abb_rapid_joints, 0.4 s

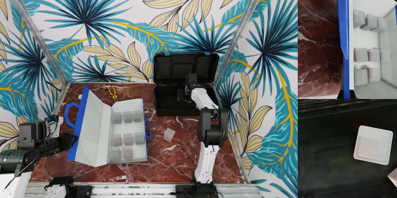R joints 0 117 96 -36 4 8, 521 -315 105, 51 -7 -86, -15 -99 0, 76. L joints 3 39 59 -70 22 -18, 177 248 245, 59 -34 -73, 7 -88 47, 5. Camera -111 -66 884, 62 -1 -78, 0 -100 1
T_ROB_R: MoveAbsJ [0.3,117.4,96.0,-36.5,4.4,7.6], vmax, fine, tool0;
T_ROB_R: g_MoveTo 76.1;
T_ROB_L: MoveAbsJ [3.5,39.0,58.6,-70.3,22.4,-18.3], vmax, fine, tool0;
T_ROB_L: g_MoveTo 4.7;

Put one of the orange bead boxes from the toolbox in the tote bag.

T_ROB_R: MoveAbsJ [0.3,117.9,97.8,-35.0,7.1,9.1], vmax, fine, tool0;
T_ROB_R: g_MoveTo 76.0;
T_ROB_L: g_MoveTo 0.0;
